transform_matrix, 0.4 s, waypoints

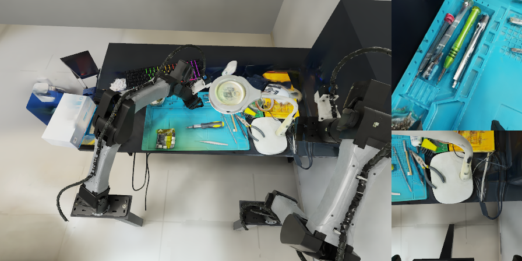R 190 -358 298, 46 -1 -89, -2 -100 0, 93. L 458 -31 50, 26 -53 -81, -88 -48 3, 59. Camera -118 -35 849, 47 1 -88, 4 -100 1
right matrix: 0.886 -0.017 0.463 0.190 -0.014 -1.000 -0.011 -0.358 0.463 0.004 -0.886 0.298; gripper: 0.093
left matrix: 0.401 -0.878 0.261 0.458 -0.704 -0.477 -0.526 -0.031 0.586 0.027 -0.810 0.050; gripper: 0.059

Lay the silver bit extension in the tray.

right matrix: 0.886 -0.018 0.463 0.190 -0.014 -1.000 -0.011 -0.358 0.463 0.003 -0.886 0.299
left matrix: 0.406 -0.860 0.310 0.465 -0.680 -0.510 -0.526 -0.023 0.611 0.003 -0.792 0.075; gripper: 0.060
